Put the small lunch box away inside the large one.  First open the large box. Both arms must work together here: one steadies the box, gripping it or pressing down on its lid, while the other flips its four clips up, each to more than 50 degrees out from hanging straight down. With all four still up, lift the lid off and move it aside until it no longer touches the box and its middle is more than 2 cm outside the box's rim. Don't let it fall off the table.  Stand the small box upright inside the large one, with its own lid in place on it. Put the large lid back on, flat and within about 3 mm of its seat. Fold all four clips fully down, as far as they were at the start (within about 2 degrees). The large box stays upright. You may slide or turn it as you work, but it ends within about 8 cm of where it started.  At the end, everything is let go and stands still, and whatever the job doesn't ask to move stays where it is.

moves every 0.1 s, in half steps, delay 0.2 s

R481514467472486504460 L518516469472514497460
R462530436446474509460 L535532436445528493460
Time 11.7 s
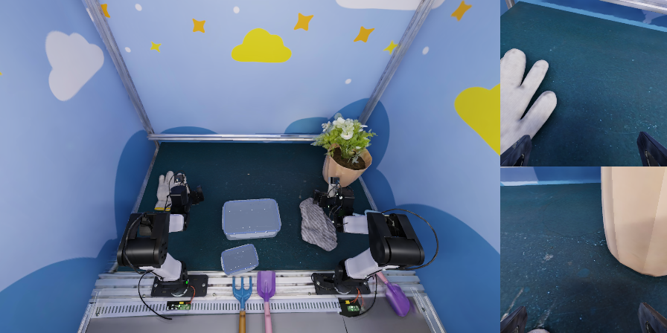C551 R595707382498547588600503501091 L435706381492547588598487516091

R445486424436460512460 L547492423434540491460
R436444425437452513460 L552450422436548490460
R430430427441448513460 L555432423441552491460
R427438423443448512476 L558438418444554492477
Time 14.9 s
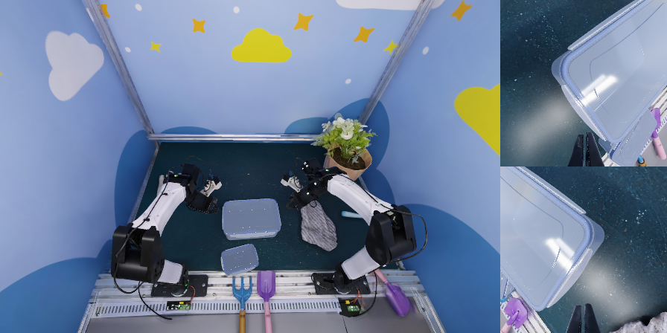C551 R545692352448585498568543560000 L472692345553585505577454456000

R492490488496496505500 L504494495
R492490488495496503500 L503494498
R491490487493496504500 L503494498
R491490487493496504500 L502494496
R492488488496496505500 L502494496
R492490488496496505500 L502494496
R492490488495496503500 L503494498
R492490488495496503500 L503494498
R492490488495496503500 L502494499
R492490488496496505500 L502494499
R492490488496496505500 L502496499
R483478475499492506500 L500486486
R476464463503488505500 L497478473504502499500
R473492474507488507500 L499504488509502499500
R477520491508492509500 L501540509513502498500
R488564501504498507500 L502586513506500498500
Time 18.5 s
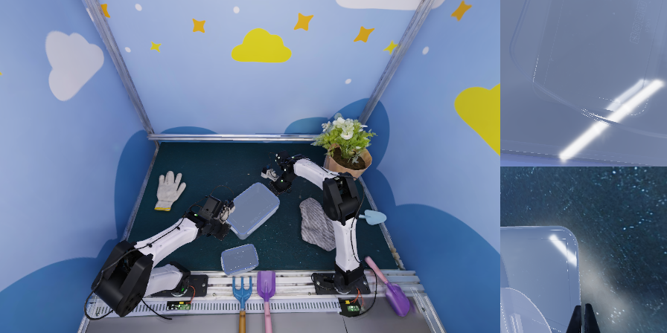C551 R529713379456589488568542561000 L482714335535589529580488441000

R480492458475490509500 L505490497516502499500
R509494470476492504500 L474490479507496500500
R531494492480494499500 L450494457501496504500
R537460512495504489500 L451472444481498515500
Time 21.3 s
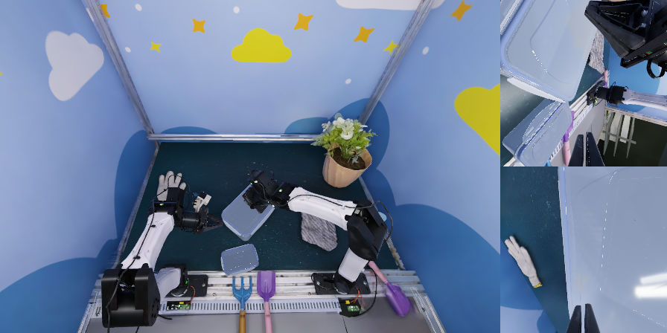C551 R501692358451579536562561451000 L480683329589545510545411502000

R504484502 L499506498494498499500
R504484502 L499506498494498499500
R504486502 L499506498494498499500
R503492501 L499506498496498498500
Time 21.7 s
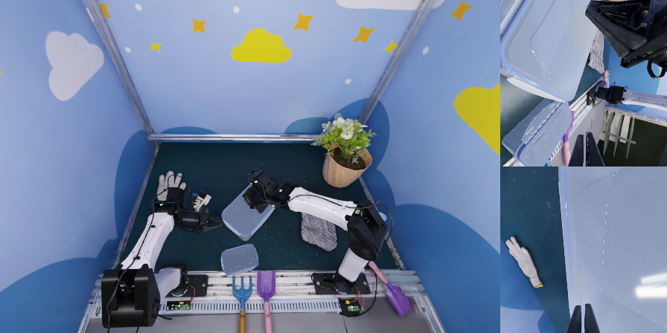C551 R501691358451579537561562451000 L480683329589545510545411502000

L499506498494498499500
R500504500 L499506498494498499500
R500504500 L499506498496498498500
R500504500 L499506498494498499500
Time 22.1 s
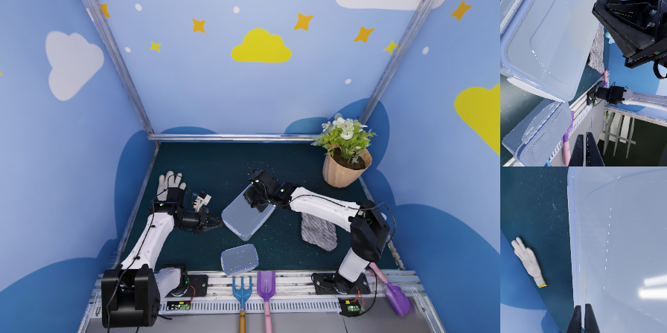C551 R502689359450578539560563451000 L480683329589545510545411502000

R499504498 L499506498494498499500
R499504498 L499506498494498499500
R499504498 L499506498494498499500
R499504498 L499506498
R499504498 L499506498
R499504498 L499506498
R500504500 L499506498
hold
R500504500
R500504500
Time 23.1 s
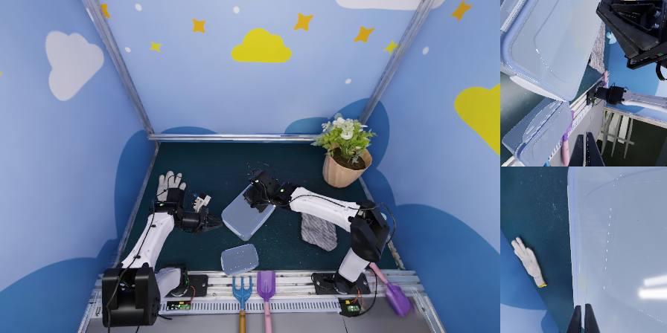C551 R502689359450578539560563451000 L479684328589545510545411504000

R500504500
R500504500
R498520504503502501500 L514492496509502496540
R493538507505504504500 L529484490519504492540
R495552503504502502500 L527510501525504483540
R496554501500500500500 L518536519528504477540
R503554498494500494500 L511564538521502477540
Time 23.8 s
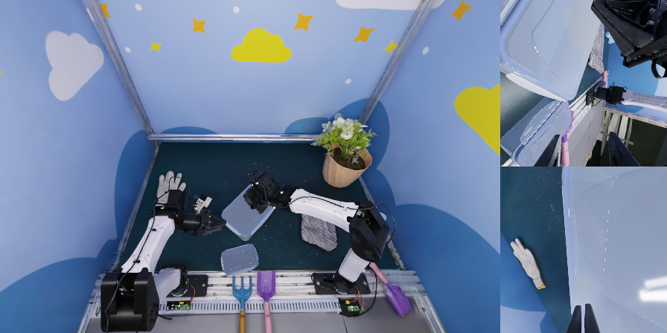C551 R502693358451577540560563451000 L482685326590542511542409499046

R513560491491500489500 L511572546520502480524
R524566482486500483500 L516556549521500488508
R532568476484500479500 L521538553521498496500
R544580466477500472500 L526508557518498498500
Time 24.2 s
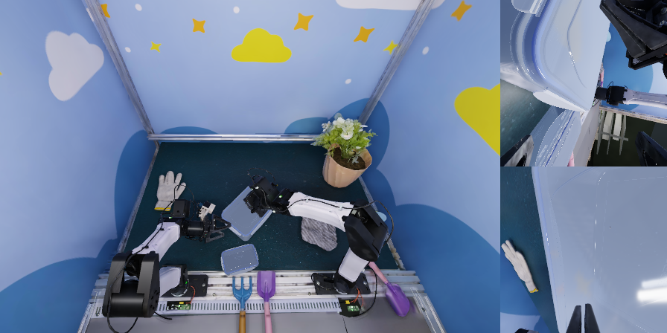C551 R503698357452579539561561450000 L483700328594533510533406504090

R562604452470500462500 L531494554512498499500
R576622440463500455500 L527480537507500493500
R591640428457500447500 L523472523505504489500
R584632435461500452500 L509448518519508475500
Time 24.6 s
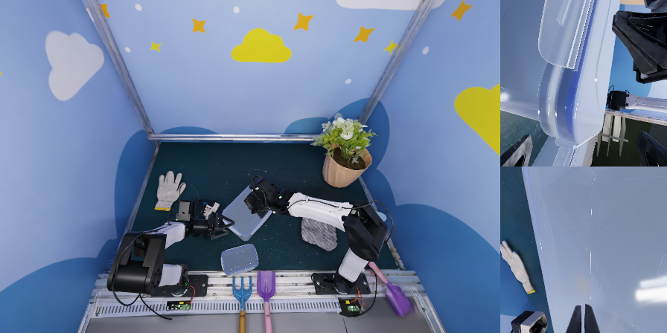C551 R503699357452579539561561450000 L488702333595530510530405502090

R575622443464500457500 L502422513531512463500
R574622441464500457500 L492422510540514459500
R576622440464500457500 L486434504544514461500
R576622440464500457500 L488462503527508472500
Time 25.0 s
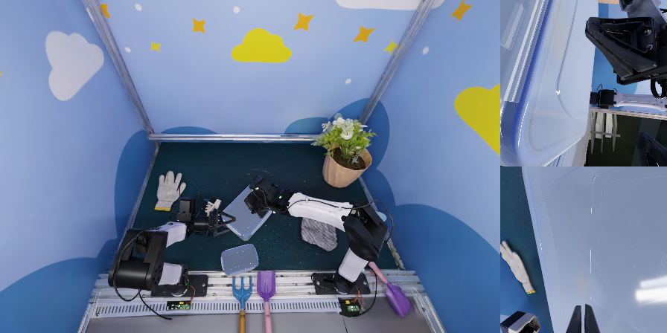C551 R503699357452579539561561450000 L488696334598516508517401497090

R576622440463500455500 L490480499509504482500
R576622440463500455500 L491488494492500491500
R576622440463500455500 L491496489478496496500
R576622440464500457500 L492488488480496499500
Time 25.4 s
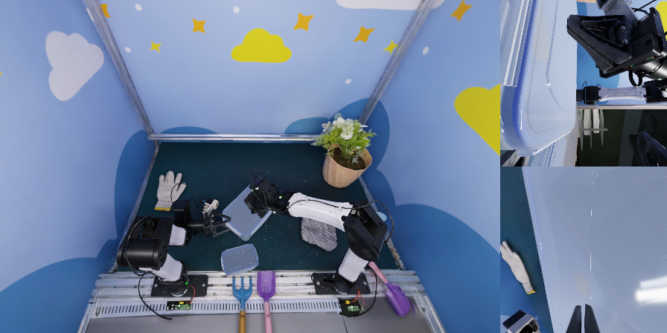C551 R503699357452579539561562450000 L486696333600505507505400499090

R576622440463500455500 L494482484484498501500
R576622440463500455500 L496470486495500503500
R576622440463500455500 L495468489501500504500
R576622440464500457500 L495468496503500505500
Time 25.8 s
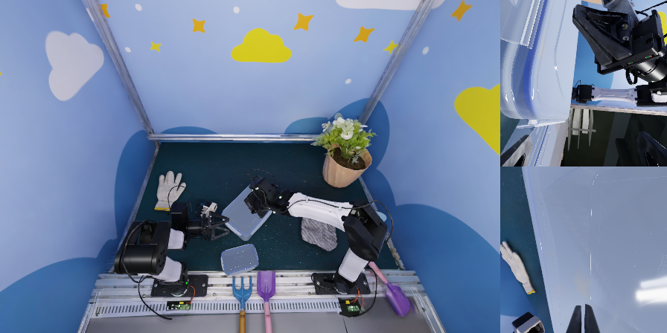C551 R503699357452579539561562450000 L485693330600505508504400508090

R576622440464500457500 L494474494503500505500
R576622440463500455500 L495482489500500507500
R576622440463500455500 L493484483499500510500
R576622440463500455500 L492496477499498517500
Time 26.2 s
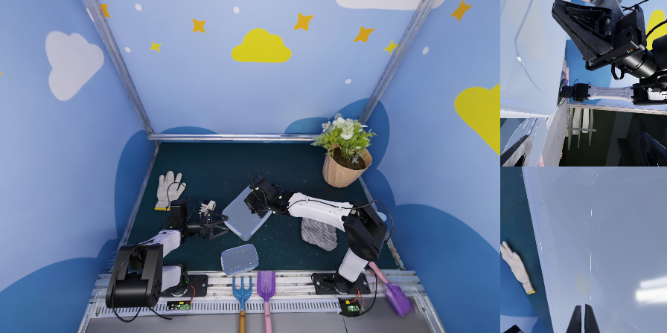C551 R503699357452579539561562450000 L484688329600506508505400507090

R576622440463500455500 L487512470498498526500
R576622440463500455500 L484518458491500537500
R576622440463500455500 L481512450489504545500
R576622440463500455500 L470494498495508539500
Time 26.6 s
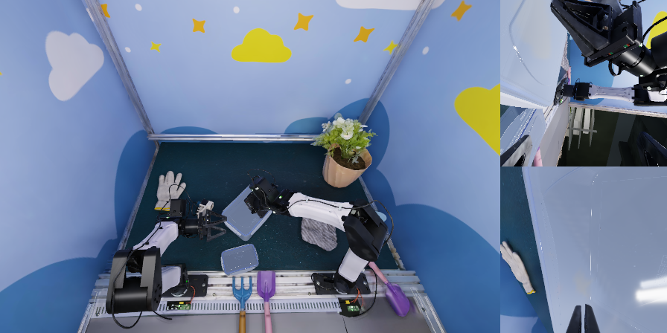C551 R503699357452579539561562450000 L482687327599513509512401510090

R576622440463500455500 L459478547499510532500
R576622440463500455500 L456478596508510526500
R576622440463500455500 L460490613512510526500
R576622440464500457500 L479496617519508528500
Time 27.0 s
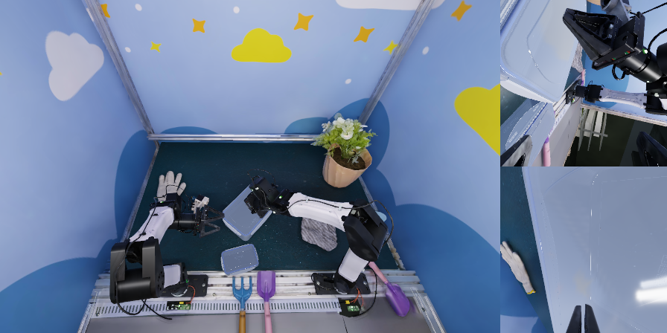C551 R503699357452579539561562450000 L477684336596527508526404512090

R576622440463500455500 L493500627522504529500
R576622440463500455500 L519510627512500526500
R576622440463500455500 L537516624501498523500
R576622440464500457500 L541516605494496521500
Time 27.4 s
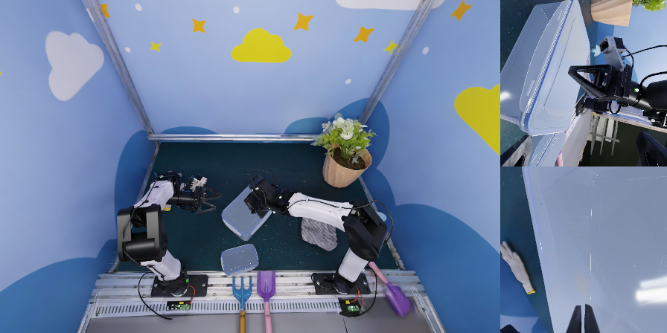C551 R503699357452579539561562450000 L474682353593535509535406504090

R576622440463500455500 L536514591492496517500
R576622440463500455500 L524510566493494514500
R576622440463500455500 L519508547493496512500
R576622440464500457500 L511504524496496508500
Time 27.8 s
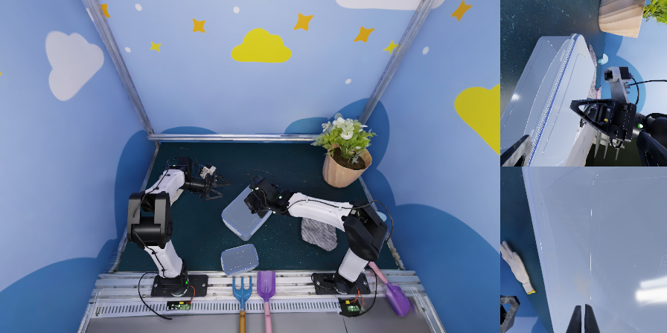C551 R503699357452579539561562450000 L481684368591541507541409507090

R576622440463500455500 L505498511499498506500
R576622440463500455500 L502498506
R576622440463500455500 L502498506502500506500
R576622440464500457500 L502498506502500506500
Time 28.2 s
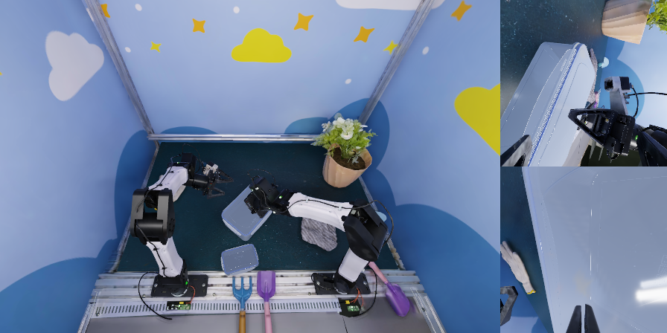C551 R503699357452579539561562450000 L482685370590542507541410511090

R576622440463500455500 L502498506503500505500
R576622440463500455500 L502498506503500505500
R576622440464500457500 L502498506503502505500
R576622440463500455500 L502498506503502505500
R576622440463500455500 L502498506504502507500
R576622440463500455500 L503498508506502506500
R576622440463500455500 L503498508506502506500
R576622440463500455500 L503498508506502506500
R576622440463500455500 L503498508506502506500
R576622440463500455500 L503498508506502506500
R576622440463500455500 L503500508506502506500
R576622440463500455500 L503498508506502506500
R576622440464500457500 L503498508504502507500
R576622440463500455500 L503500508504502507500
R576622440463500455500 L503500508504502507500
R576622440463500455500 L503500508506502506500
R576622440463500455500 L503500508506502506500
R576622440463500455500 L503500508504502507500
R576622440463500455500 L502500506504502507500
R576622440463500455500 L502500506504502507500
R576622440463500455500 L503500508506502506500
R576622440463500455500 L503500508506502506500
R576622440464500457500 L508508533526480502500
R576622440463500455500 L514516560547460498500
R576622440463500455500 L519548533535466491500
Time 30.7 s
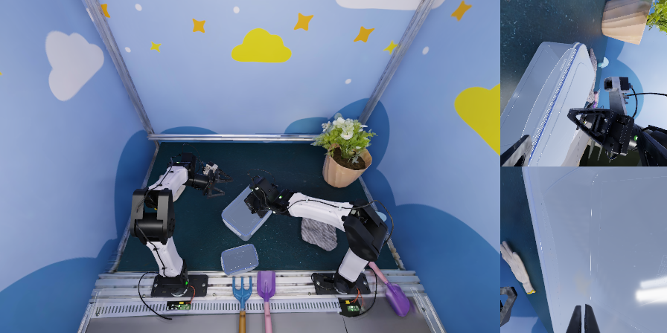C551 R503699357452579539561562450000 L482686370590542508541410512090

R576622440463500455500 L525552519523480485500
R576622440464500457500 L525544512518486488500
R576622440463500455500 L528532506513488494500
R576622440464500457500 L534510497511492498500
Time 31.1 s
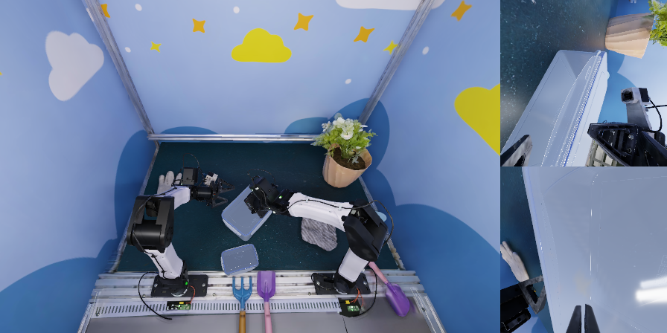C551 R503699357452579539561562450000 L485699367590538521535408515090

R576622440464500457500 L536498493510494501500
R576622440463500455500 L532474498514498496500
R576622440463500455500 L527454501519502489500
R576622440463500455500 L516424506532506476500
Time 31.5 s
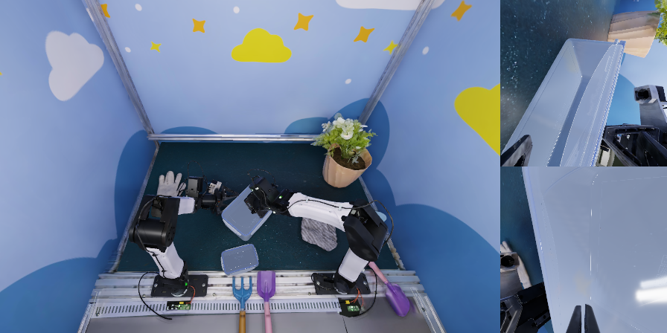C551 R503699357452579539561562450000 L490703363591536520533407517090

R576622440463500455500 L511404505542510465500
R576622440463500455500 L502400496547512459500
R576622440464500457500 L499400491551516457500
R576622440464500457500 L496432493534512468500
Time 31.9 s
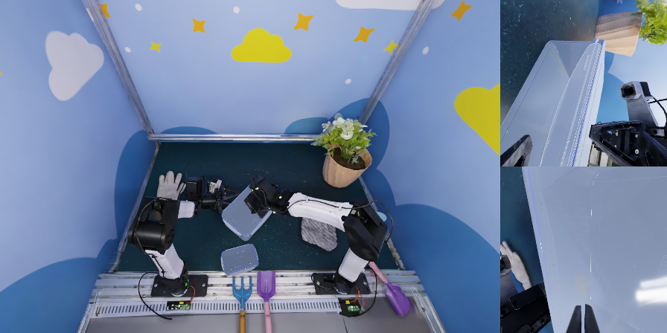C551 R503699357452579539561562450000 L490696364594523524522403507090

R574622441463500455500 L496452498522510476500
R574622441463500455500 L496454508516504487500
R576622440464500457500 L491452516514502493500
R576622440464500457500 L489450517514502496500
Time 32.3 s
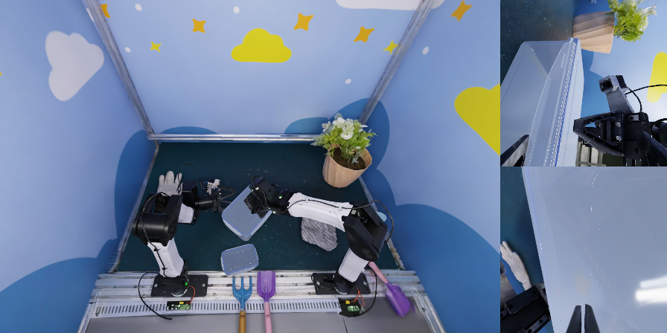C551 R503699357452579539561562450000 L489695363596511525510401506090

R577622442464500457500 L488446518515504497500
R577622442463500455500 L491444516512504499500
R577622442463500455500 L493442512511504502500
R577622442463500455500 L497438509512506504500
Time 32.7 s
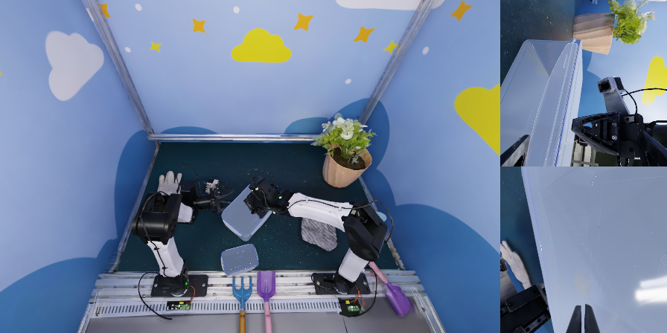C551 R503699357452579539561562450000 L487695364596512524509401512091

R578622444463500455500 L500434507513508506500
R579624445465500454500 L499434513514508507500
R579624445465502454500 L497436514516508509500
R581626444465502454500 L492454513508506512500
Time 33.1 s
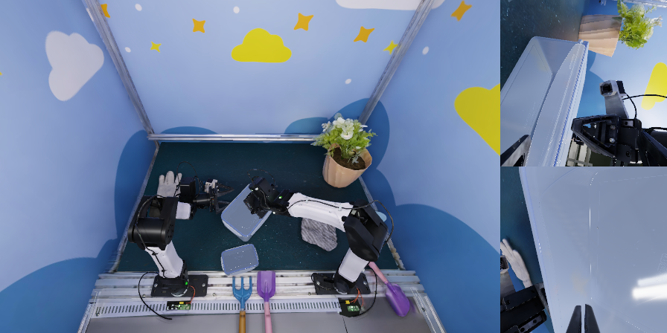C551 R502698357451579538561562451000 L486694364596518523513403520091

R582626446465502454500 L489474512499504513500
R580626447465502454500 L487474509493502522500
R577622446466500456500 L483474507488502529500
R577622446466500456500 L473468470496502529500
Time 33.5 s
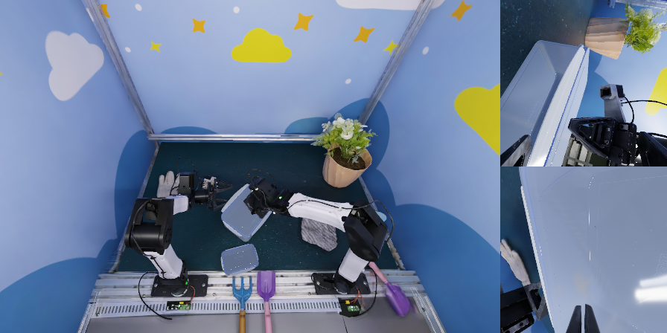C551 R503699356452579538561561450000 L484693366595524521519405524091

R577622446466500456500 L466466431503502527500
R577622446466500456500 L461472398507502524500
R577622446466500456500 L461480391507502524500
R577622446466500456500 L464490399508500526500
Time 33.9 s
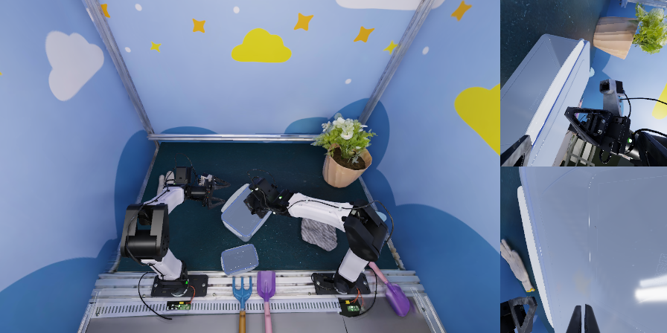C551 R503699356452579538561561450000 L480686360592534520529408526091

R577622446466500456500 L470496407509500528500
R577622446466500456500 L483502420514498529500
R577622446466500456500 L495506431518496531500
R577622446466500456500 L513512433517494529500
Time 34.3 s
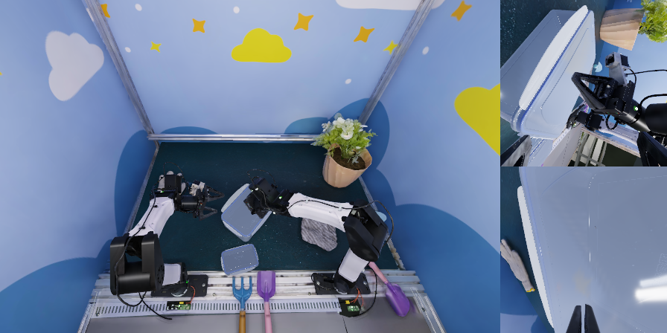C551 R503699356452579538561561450000 L475682347589540522535409523091

R577622446466500456500 L527512439516490528500
R577622446466500456500 L536512445510490522500
R577622446466500456500 L532510457505488518500
R577622446466500456500 L522508476501488512500
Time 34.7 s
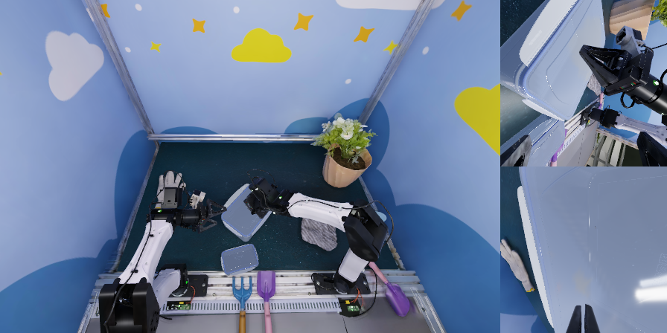C551 R503699356452579538561561450000 L480683331584548525546413514091

R577622446466500456500 L514506486500490507500
R577622446466500456500 L506504498499492506500
R577622446466500456500 L503500505501494504500
R577622446466500456500 L499498510503494505500
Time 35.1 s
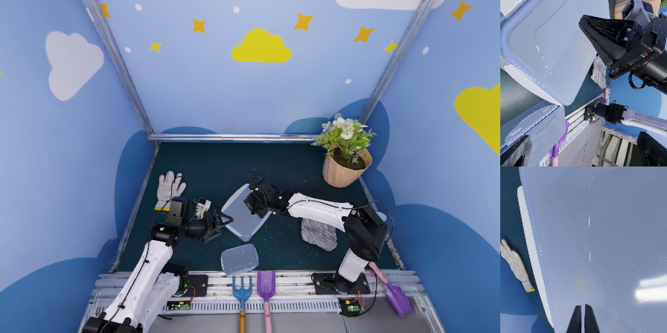C551 R503699356452579538561561450000 L484684325582551525548414516091

R577622446466500456500 L498496511505496504500
R577622446466500456500 L496496512508496504500
R577622446466500456500 L496496512508496504500
R577622446466500456500 L498496511508496504500
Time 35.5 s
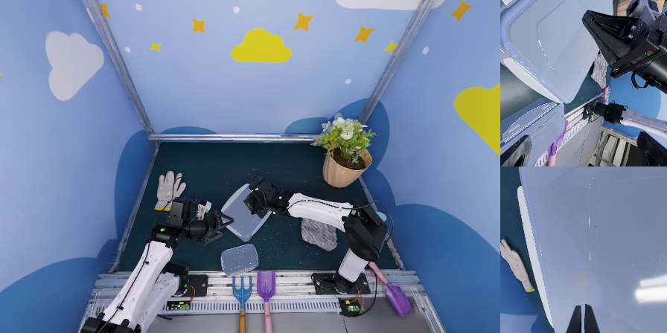C551 R503699356452579538561561450000 L484684325582551524548414518091

R577622446466500456500 L498496511508498504500
R577622446466500456500 L498496511508496504500
R577622446466500456500 L496496512508496504500
R577622446466500456500 L498496511508496504500
R577622446466500456500 L496496512508498504500
R577622446466500456500 L496496512508498504500
R577622446466500456500 L498496511509498506500
R577622446466500456500 L499494510511498505500
R577622446466500456500 L498494511511498505500
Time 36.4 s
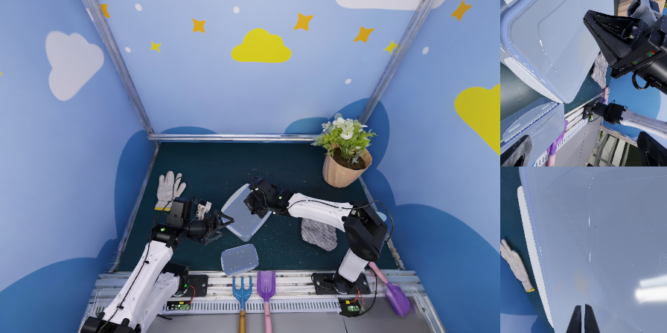C551 R503699356452579538561561450000 L484684325582551524548414519091

R577622446466500456500 L496494512511498505500
R577622446466500456500 L498494511511498505500
R577622446466500456500 L498494511511498505500
R577622446466500456500 L498494511511498505500
R577622446466500456500 L496494512511498505500
R577622446466500456500 L496494512511498505500
R577622446466500456500 L498494511509498503500
R577622446466500456500 L498494511509498503500
R577622446466500456500 L498494511509498503500
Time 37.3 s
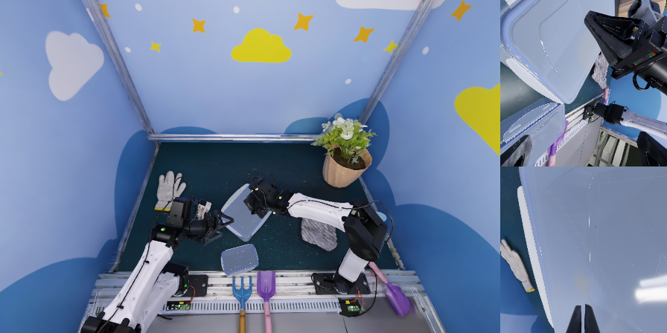C551 R503699356452579538561561450000 L484684325582552524548415519091

R577622446466500456500 L498494511509498503500
R577622446466500456500 L498494511509498503500
R577622446466500456500 L508502523528496491500
R577622446466500456500 L520510534547494476500
R577622446466500456500 L522544536539494472500
R577622446466500456500 L519552540530496473500
R577622446466500456500 L519540550519494482500
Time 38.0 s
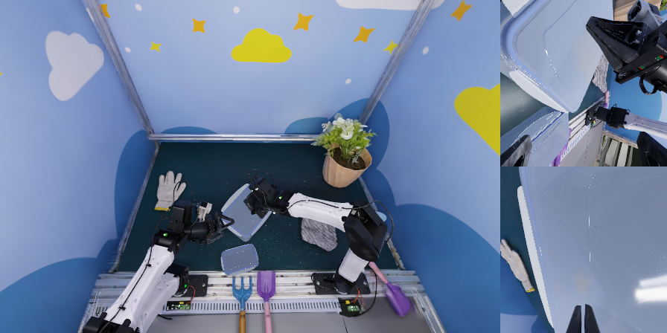C551 R503699356452579538561561450000 L486692326584544531543410510091

R577622446466500456500 L520532552511492488500
R577622446466500456500 L527502552511494491500
R577622446466500456500 L530486552510496493500
R577622446466500456500 L528472534509502489500
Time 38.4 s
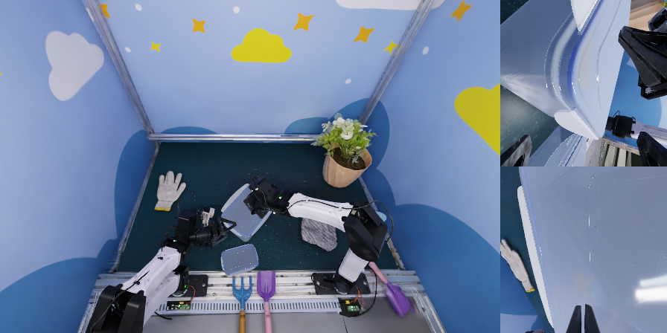C551 R503699356452579538561561450000 L488703331585541532539409514091

R577622446466500456500 L524460522512506485500
R577622446466500456500 L516428513524508472500
R577622446466500456500 L509404503535512462500
R577622446466500456500 L503408501535512462500
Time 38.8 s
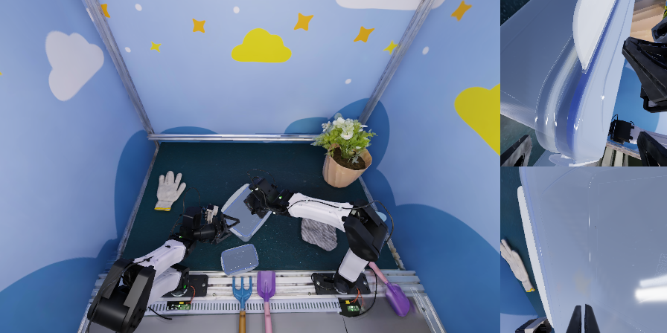C551 R503699356452579538561561450000 L491702334587537532535407512091

R577622446464500457500 L499414503536510467500
R576622445464500457500 L502434503528508477500
R576622445464500457500 L501448502522508486500
R575622443463500455500 L501452494518508491500
